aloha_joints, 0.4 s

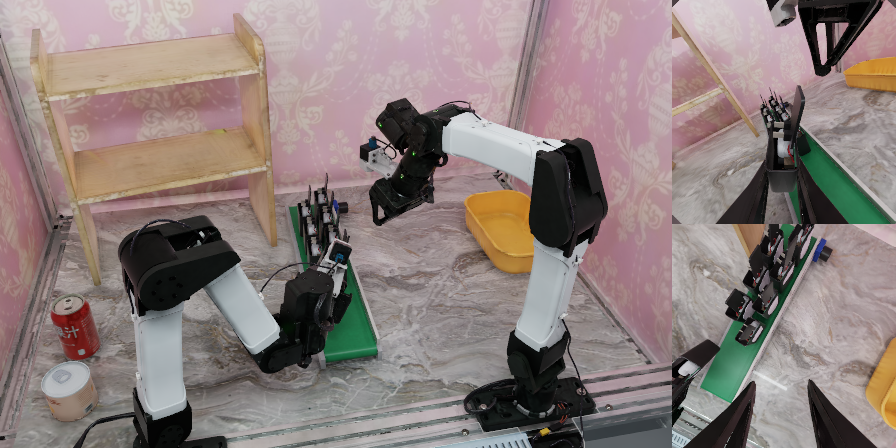R joints 27 91 85 -60 -2 -2, 332 -135 194, 35 21 -91, 48 -88 -2, 55. L joints -69 97 27 62 -50 14, 250 3 141, 94 -32 -9, -34 -87 -36, 28. Camera -587 152 852, 80 -16 -58, -20 -98 0
[-1.205, 1.701, 0.473, 1.079, -0.876, 0.252, 0.29, 0.471, 1.586, 1.488, -1.051, -0.029, -0.028, 0.58]

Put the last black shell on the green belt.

[-1.235, 1.769, 0.683, 0.672, -1.130, -0.314, 0.23, 0.450, 1.570, 1.467, -0.998, -0.033, -0.065, 0.58]
